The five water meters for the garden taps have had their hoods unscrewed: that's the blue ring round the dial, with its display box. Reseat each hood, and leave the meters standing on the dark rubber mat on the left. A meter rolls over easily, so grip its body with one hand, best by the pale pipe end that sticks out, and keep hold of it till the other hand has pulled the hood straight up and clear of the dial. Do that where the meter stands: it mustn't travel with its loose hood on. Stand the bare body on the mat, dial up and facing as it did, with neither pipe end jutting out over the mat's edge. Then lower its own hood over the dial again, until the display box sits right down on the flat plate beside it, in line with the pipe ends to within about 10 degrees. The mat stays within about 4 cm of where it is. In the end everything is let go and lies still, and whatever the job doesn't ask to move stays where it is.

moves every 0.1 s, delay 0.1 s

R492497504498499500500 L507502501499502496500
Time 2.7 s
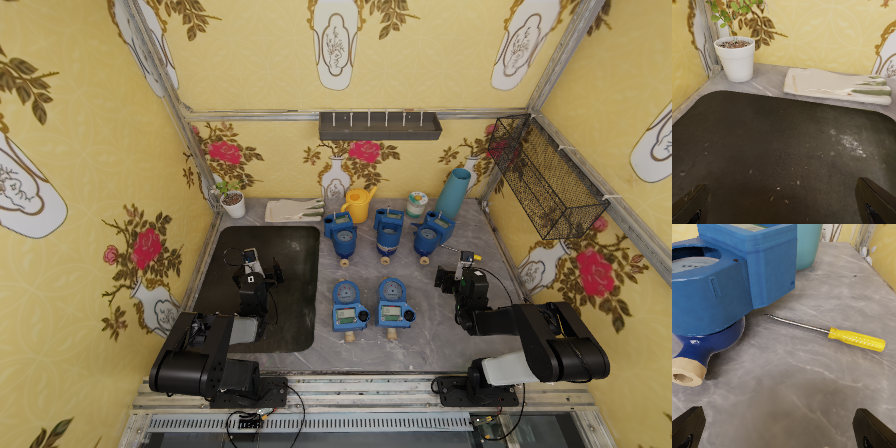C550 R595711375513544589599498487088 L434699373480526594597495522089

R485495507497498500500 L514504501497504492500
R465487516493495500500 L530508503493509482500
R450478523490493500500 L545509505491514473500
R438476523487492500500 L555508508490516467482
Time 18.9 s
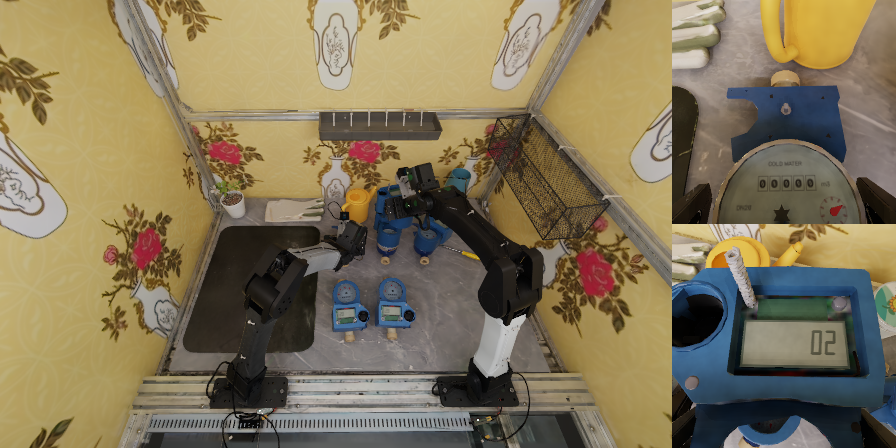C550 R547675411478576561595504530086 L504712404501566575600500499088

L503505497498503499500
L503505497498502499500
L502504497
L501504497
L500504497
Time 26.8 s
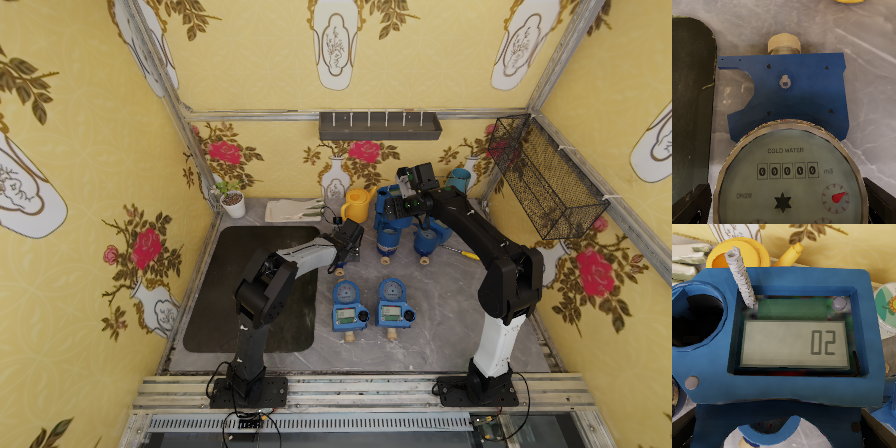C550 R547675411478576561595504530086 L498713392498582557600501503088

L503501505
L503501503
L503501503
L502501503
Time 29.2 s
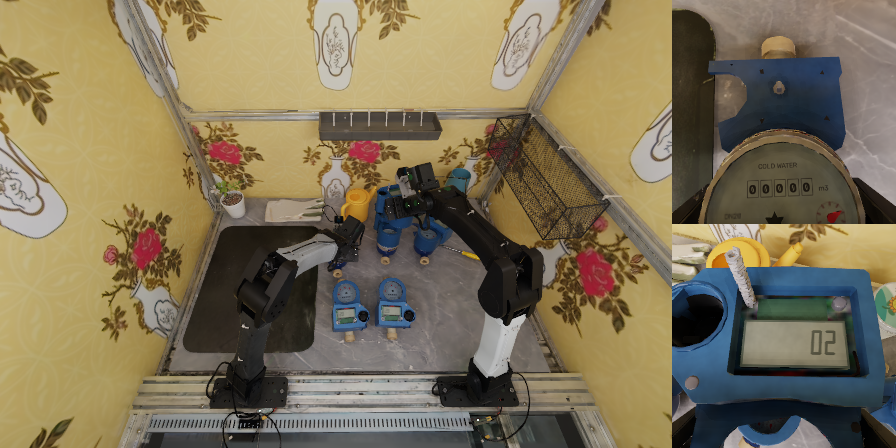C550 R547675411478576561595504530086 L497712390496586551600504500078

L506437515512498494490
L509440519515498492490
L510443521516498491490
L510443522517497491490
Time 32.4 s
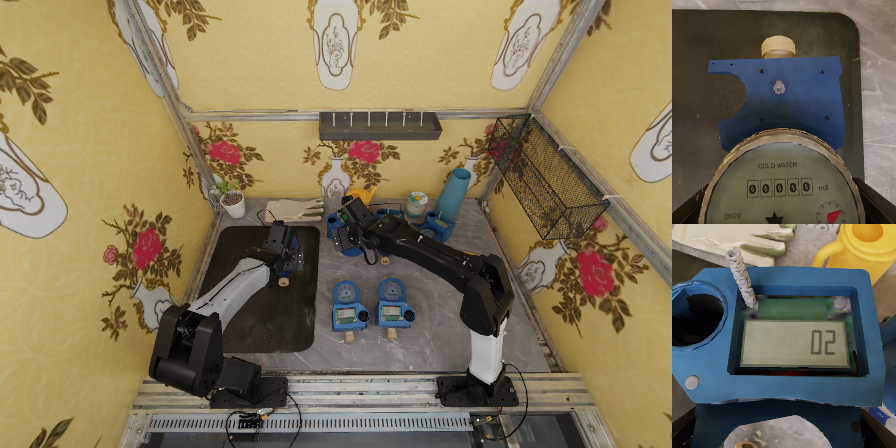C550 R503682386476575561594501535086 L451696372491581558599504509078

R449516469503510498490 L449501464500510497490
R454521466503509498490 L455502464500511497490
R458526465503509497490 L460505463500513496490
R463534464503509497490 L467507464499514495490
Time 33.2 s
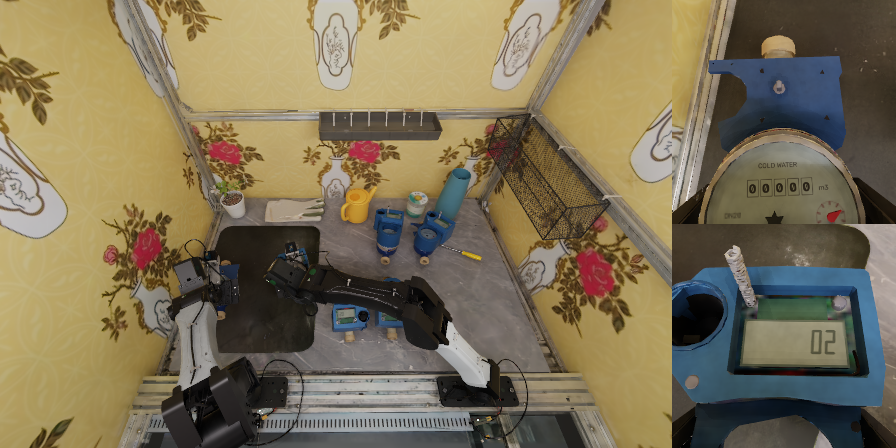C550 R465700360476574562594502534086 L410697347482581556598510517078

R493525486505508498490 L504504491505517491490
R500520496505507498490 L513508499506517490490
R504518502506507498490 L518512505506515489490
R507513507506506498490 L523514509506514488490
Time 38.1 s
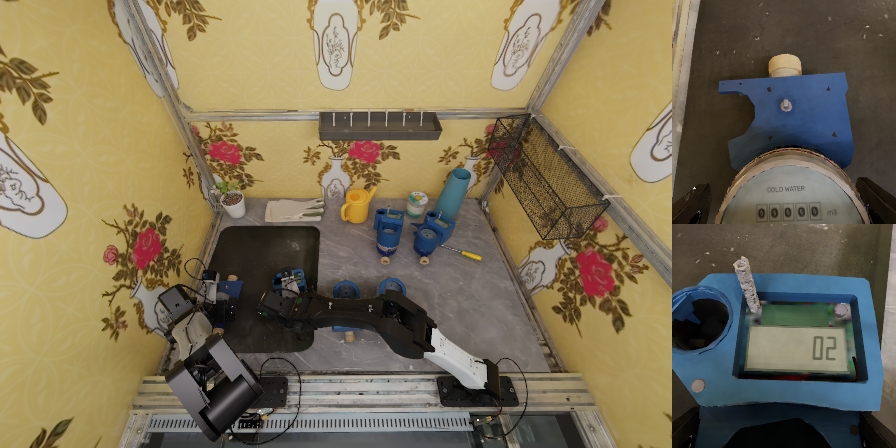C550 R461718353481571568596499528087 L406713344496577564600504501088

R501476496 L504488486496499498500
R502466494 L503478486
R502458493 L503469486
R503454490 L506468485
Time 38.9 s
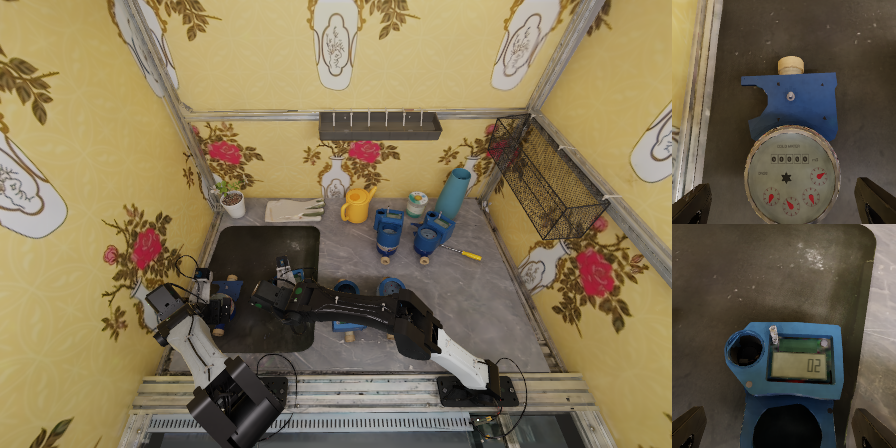C550 R460700351478570568596502528087 L407700338492578562600507504088

R548479525495504496500 L553478491495489493500
R562481536494506496500 L553485489495485493500
R571484542493507496500 L548496487494483493500
R572486542492507497500 L542503488494480494500
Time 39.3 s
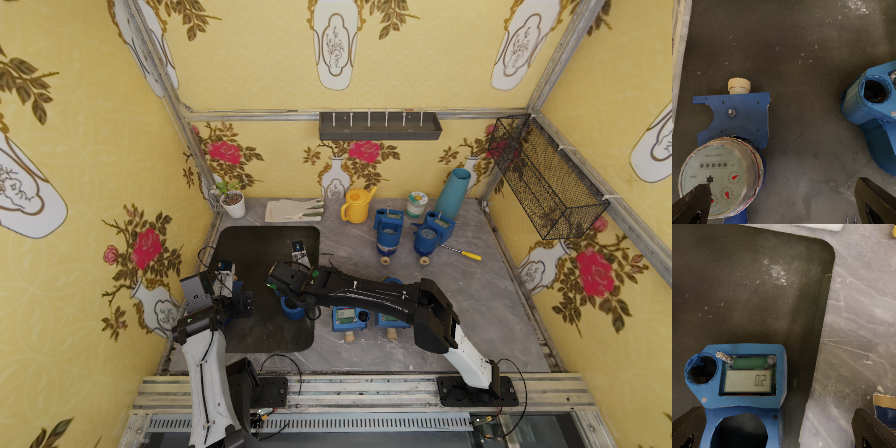C550 R474692360483572568598502522087 L427692340496577563600505501088

R570491538492506498500 L537509489495478495500
R569495535491506498500 L534512491497477497500
R570500533491507498500 L532517493499476498500
R570501533491508499500 L531522496499476499500
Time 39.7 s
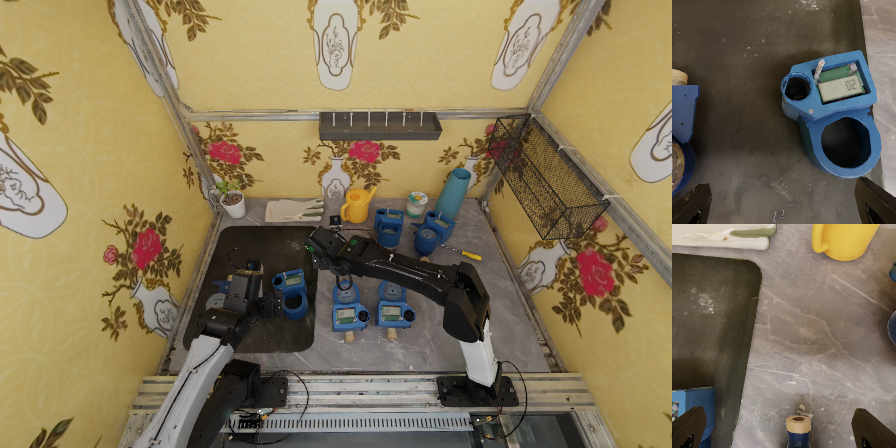C550 R495686373491575566599503511087 L444693339500579561600498502088

R571503531491508499500 L529521499502476499500
R569504531490509499500 L529516504506477498500
R563504528491508499500 L524510506508479498500
R557504524490508499500 L520506507509482498500
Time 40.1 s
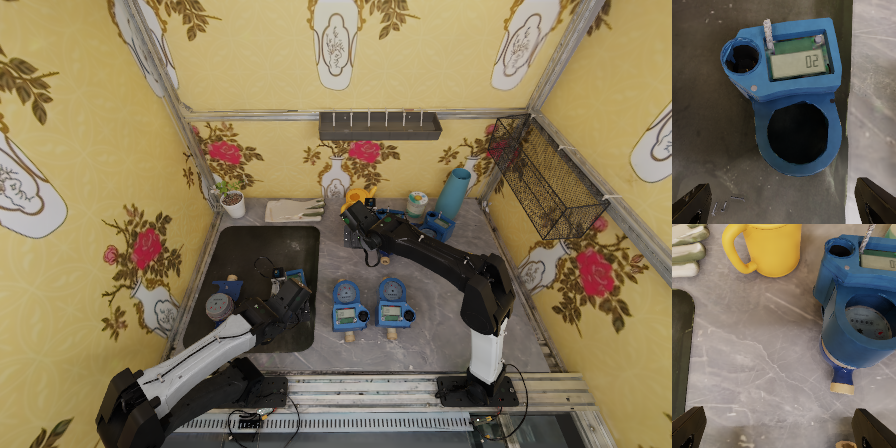C550 R522684389501578562600504494087 L461703337493583555599499514088

R546505518490506499500 L508506508507486499500
R538504514491505499500 L500507509504489500500
R524511511492502499500 L493508508502492501500
R517523507490499498500 L489509505500494503500
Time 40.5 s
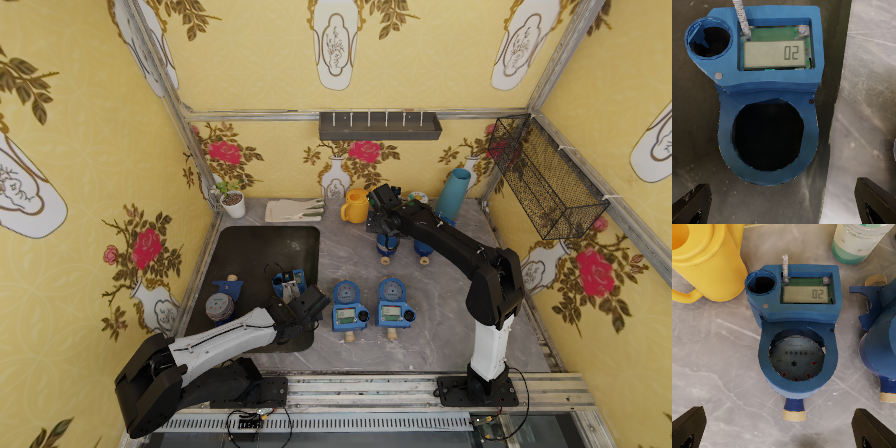C550 R539683398507581559598504482087 L467708339490582557597496523088

R509530503490498497500 L488507501500496504500
R505533502490497497500 L490504499499498504500
R502529500491497497500 L491502497499498504500
R501525499492498498500 L490501497499498505500
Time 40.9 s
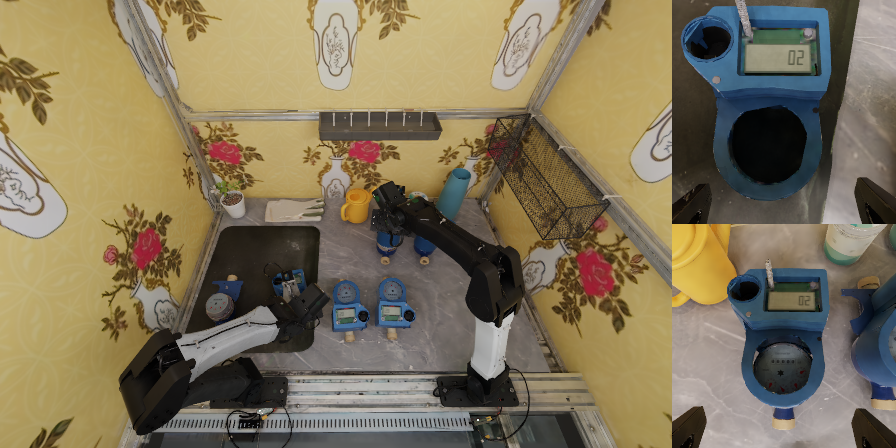C550 R542685400508582557598503482087 L467710340489581557596495526088

R500522498493498498500 L490502496499498505500
R500522498493498498500 L490501496499498505500
R500522498493498499500 L490501496499498505500
R500522498493499499500 L492501497499499504500
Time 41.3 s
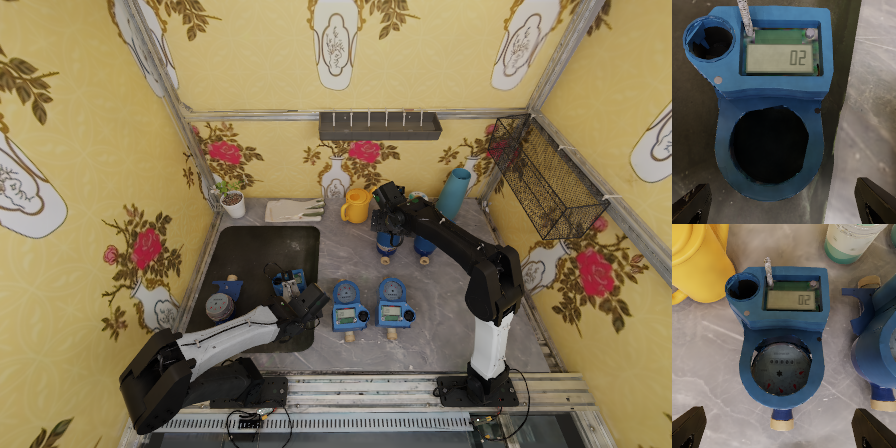C550 R542686400508582556599502483087 L466710340488582557596496526088

R501519498494499499500 L494500498
R501513498495499499500 L497500499
R501505497497500499500
R501501498
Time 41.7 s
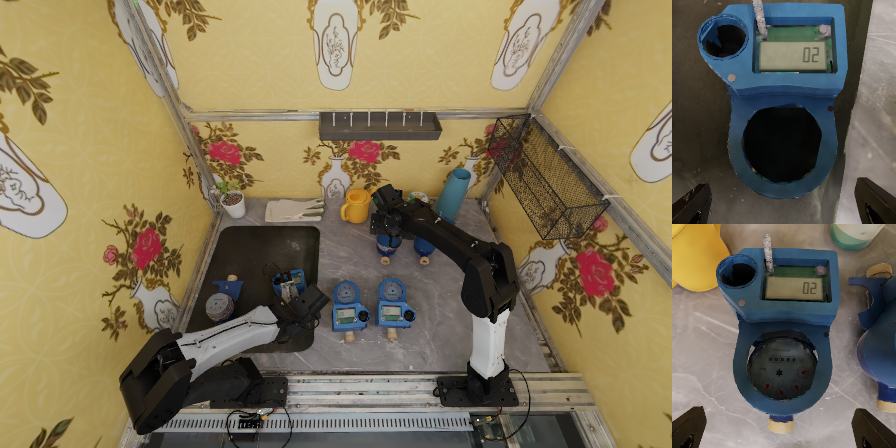C550 R542691400508585552599501484087 L465710339485582556596499527088

R501500498
hold
R500498501
R500497501
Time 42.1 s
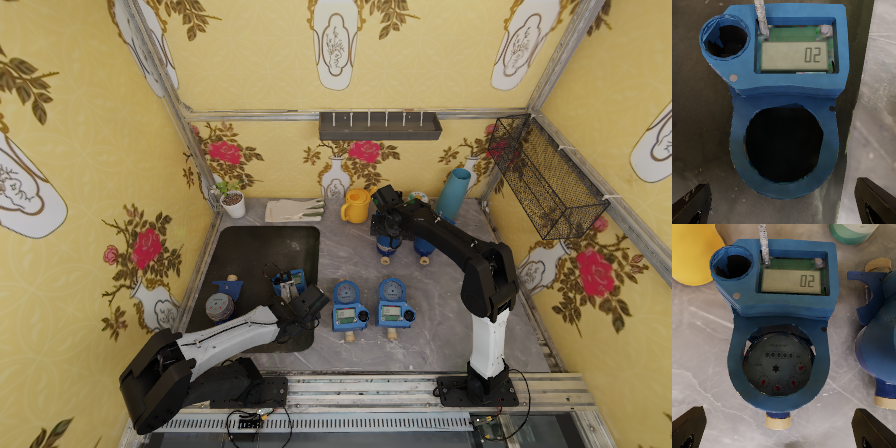C550 R542692399508586550599500484087 L464710339484582556596500527088

R499497501
R499497502
R499497502
R500498501
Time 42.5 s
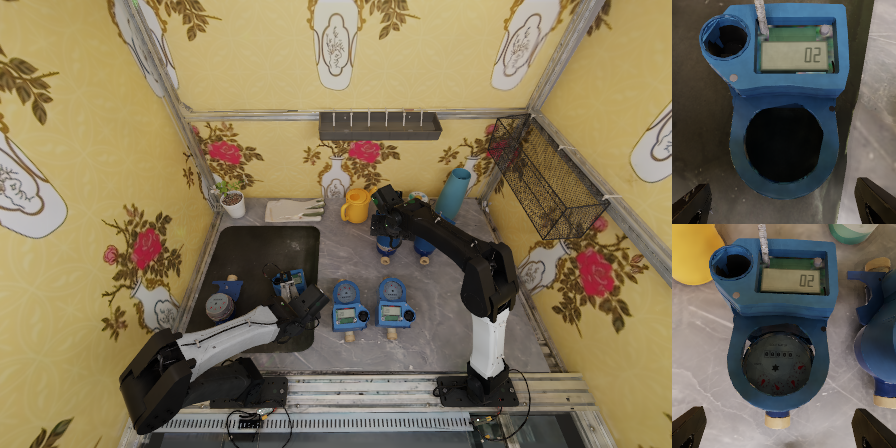C550 R542691399508586550599500484087 L464710339484582556596500527088

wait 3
L500502500
L500503500
L500511500499501500500
L501518500498502500500
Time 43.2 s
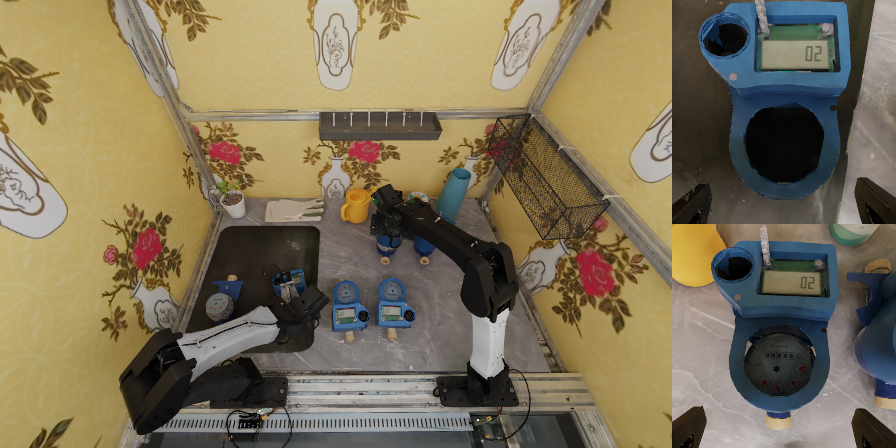C550 R542691399508586551599500484087 L464710339484582556596500527088

L501521502498502500500
L502520505498503500500
L504513510499503498500
L503510512499503498500
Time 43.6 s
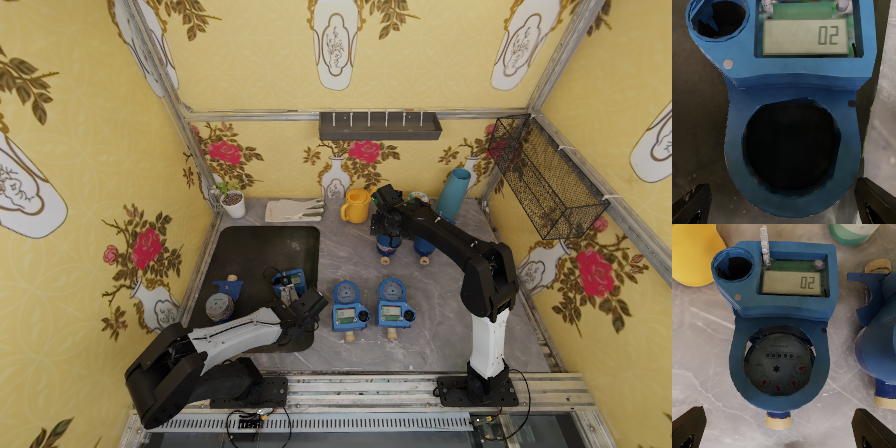C550 R542691399508586551599500484087 L463716340483582555596501527088

L501508515499503499500
L500508516499503499500
L499508518498503500500
L499507519498503500500
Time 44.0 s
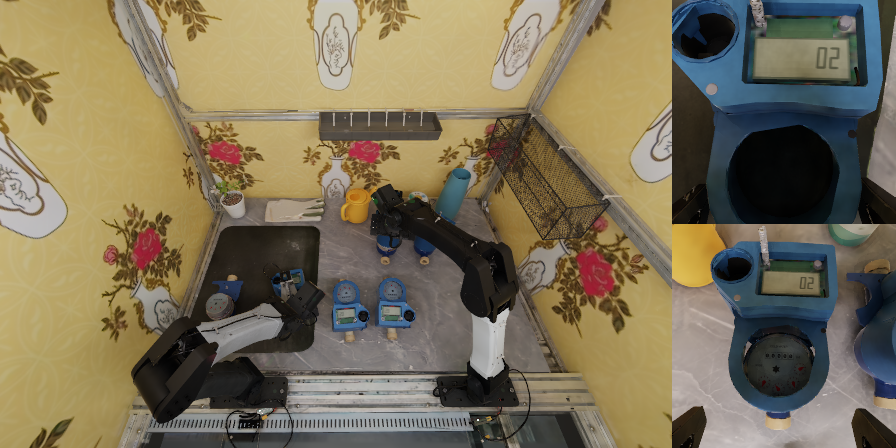C550 R542691399508586551599500484087 L462718345484582555596500528088

L501505517498504500500
L502502517499504499500
L504499514500504499500
L505498513500503499500
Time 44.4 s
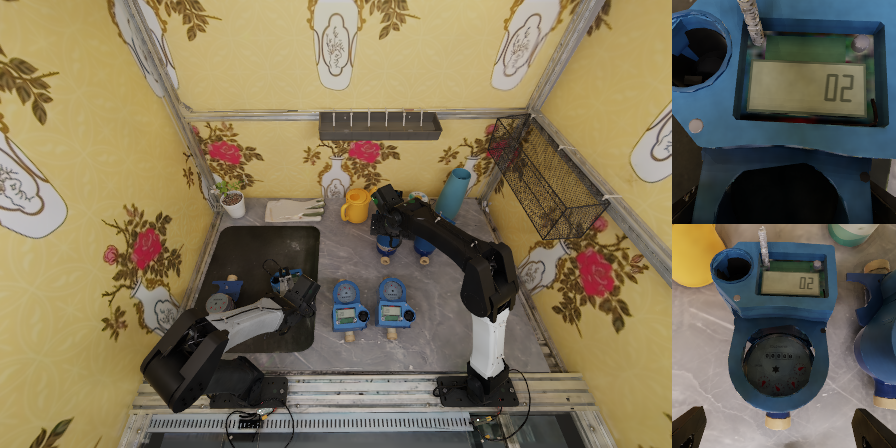C550 R542691399509586551599500484087 L460721349483582554596502528088

L506497510500503499500
L507496508500503498500
L507496506501502498500
L507496506501502498500
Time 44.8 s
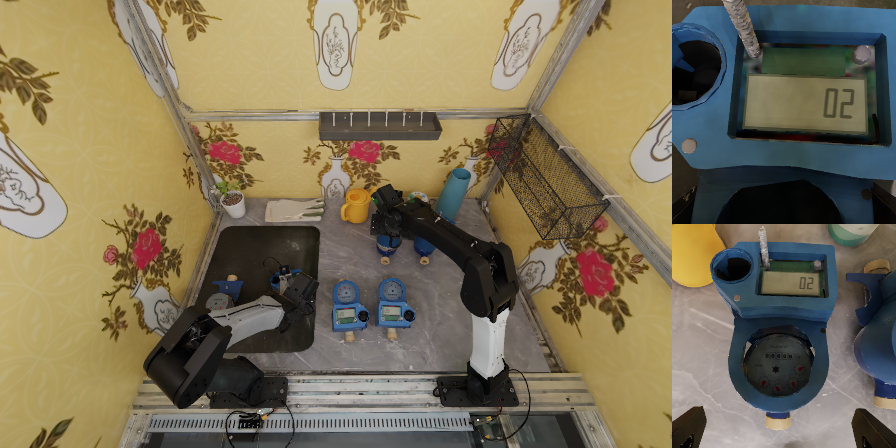C550 R542691399509586551599500484087 L459721350483583554596503527088

L507496506501502498500
L507496506501502498500
L507497505
L507497505
L506498504
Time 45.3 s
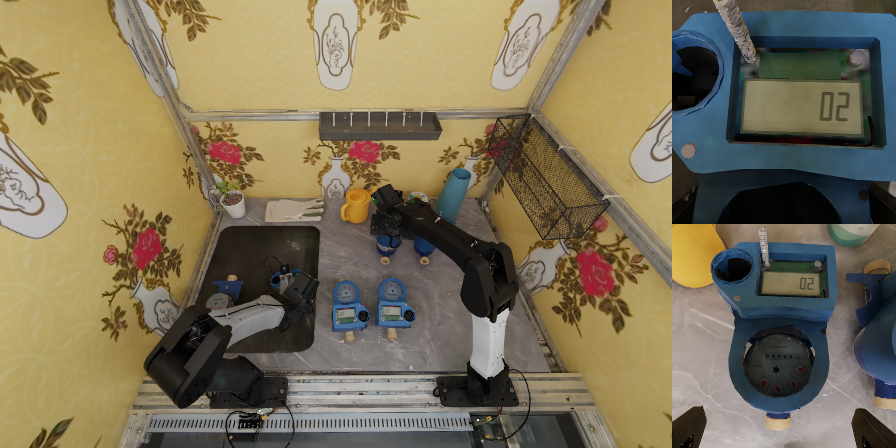C550 R542691400509586551599500484087 L460721351483583554597503526088

L505498503
L503499502
L502499501
L502499501
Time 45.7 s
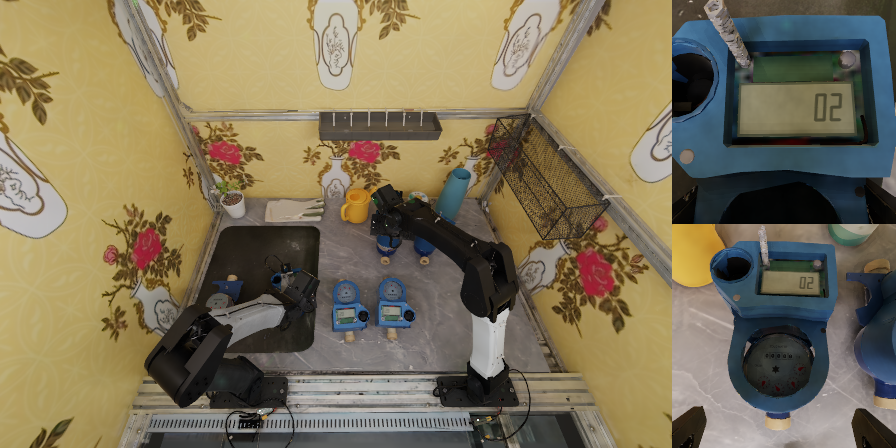C550 R542691399509586551599500484087 L461720352484583554597502525088

hold
hold
hold
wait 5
L499500499500499500483
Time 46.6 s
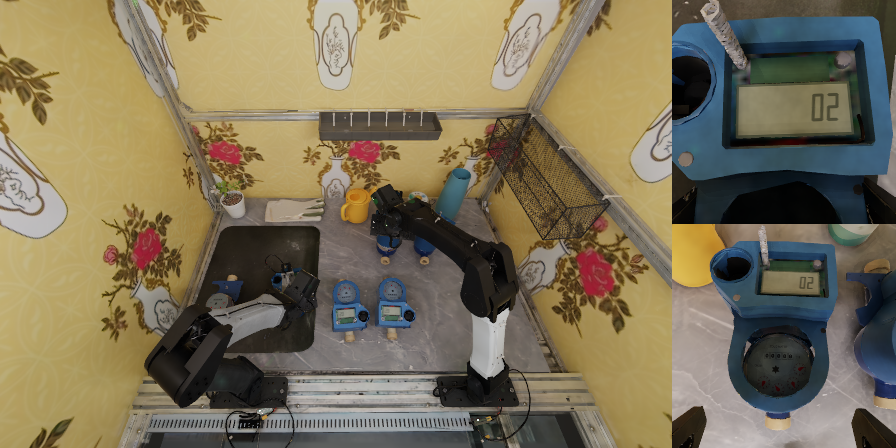C550 R542691399509586551599500484087 L461720352486583555597501525088

L499500499500499500483
L499500499500500500486
L499500499500500500486
L499500499500500500486
L499496499
L499492499
L499481499
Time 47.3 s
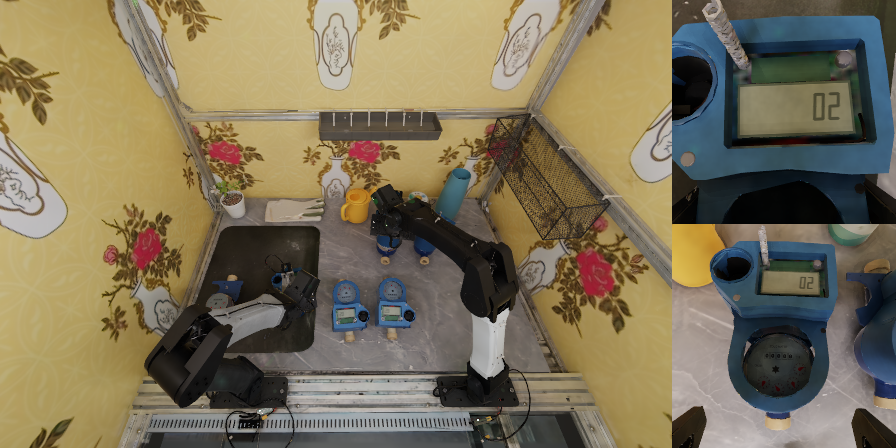C550 R542691399509586551599500484087 L461720352486583555597500525086

L499471500
L496461501
L493457500
L480463497499500503490
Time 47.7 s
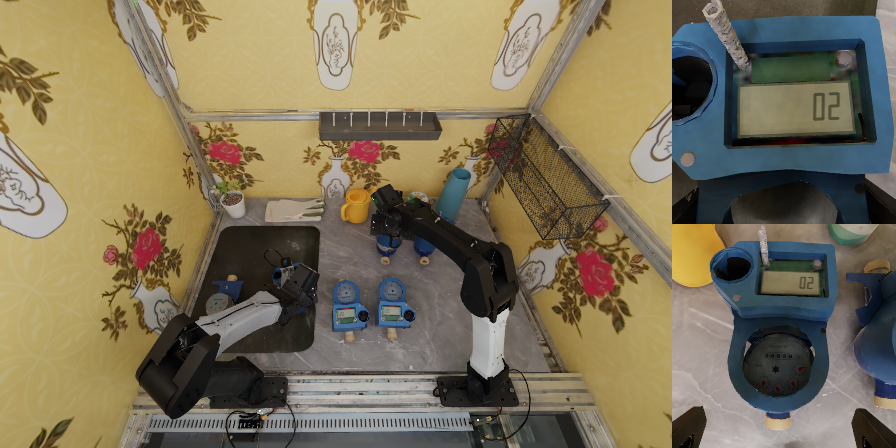C550 R542691399509586551599500484087 L463711353489582556597497524086

L468470495497501504490
L454474493496504505490
L449473493495507505490
L447470494496511504490
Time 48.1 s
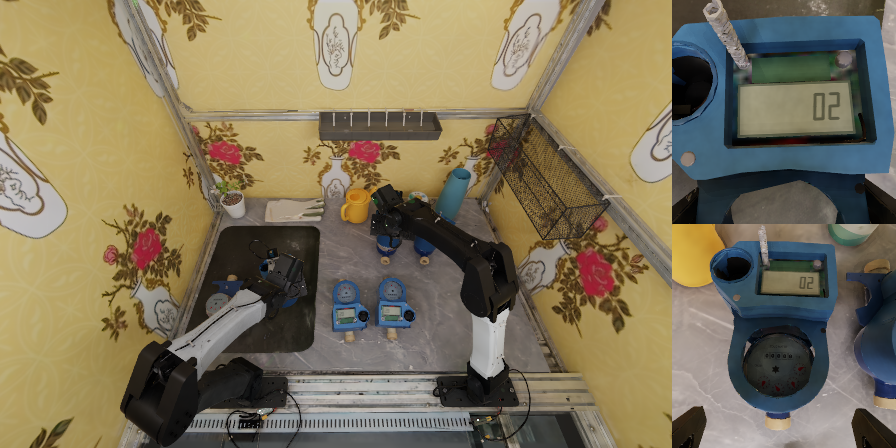C550 R542691399509586551599500484087 L453701353488583555596497526086

L449468494496514504490
L452470493496517503490
L456472493496520502490
L458474493497521502490
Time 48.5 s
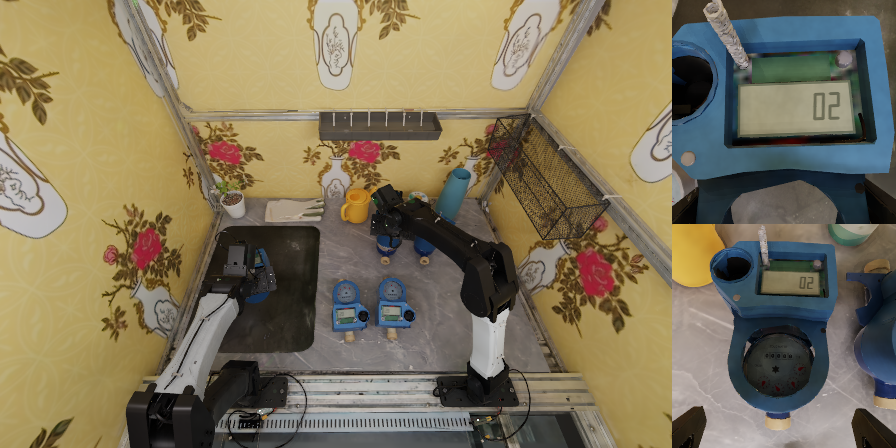C550 R542691399509586551599500484087 L433691352487584553597499524086

L460475494498521501490
L464478496498520500490
L467481498499520500490
L474486499500518499490
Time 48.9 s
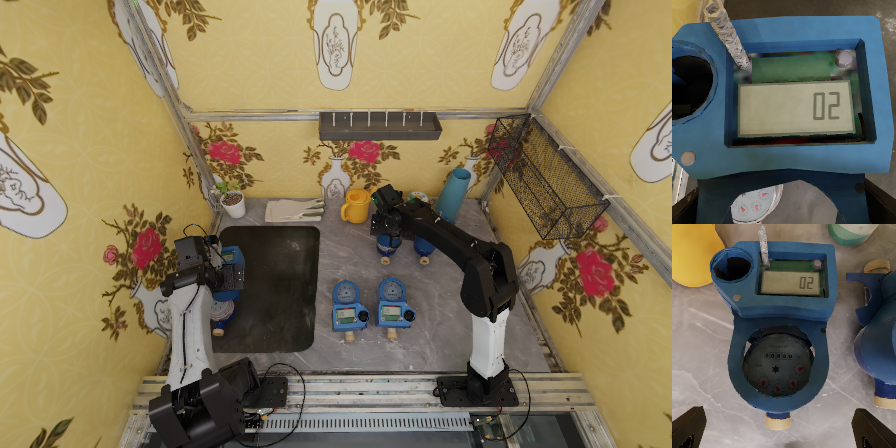C550 R542691399509586551599500484087 L414684349490586550599502517086

L480488500501516499490
L491498501502513499490
L498506503502511499490
L504516503503508498490
